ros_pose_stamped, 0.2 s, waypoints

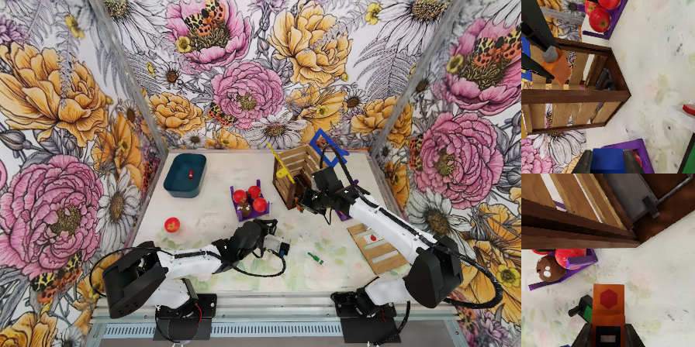R 311 -101 166, 41 40 -82, -16 -85 -50, 24. L 238 4 134, 66 -64 -38, -43 9 -90, 24. Camera -138 63 879, 64 -1 -77, 0 -100 1
right_pose: {position: {x: 0.3112, y: -0.1007, z: 0.1663}, orientation: {x: -0.944, y: 0.131, z: -0.184, w: 0.239}}
right_gripper: {position: 0.0237}
left_pose: {position: {x: 0.2383, y: 0.0044, z: 0.1337}, orientation: {x: -0.413, y: 0.721, z: -0.535, w: 0.154}}
left_gripper: {position: 0.0237}

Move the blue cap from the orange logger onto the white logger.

right_pose: {position: {x: 0.2740, y: -0.1016, z: 0.1429}, orientation: {x: -0.951, y: 0.077, z: -0.217, w: 0.206}}
right_gripper: {position: 0.0173}
left_pose: {position: {x: 0.2331, y: 0.0143, z: 0.1150}, orientation: {x: -0.365, y: 0.787, z: -0.475, w: 0.149}}
left_gripper: {position: 0.0181}
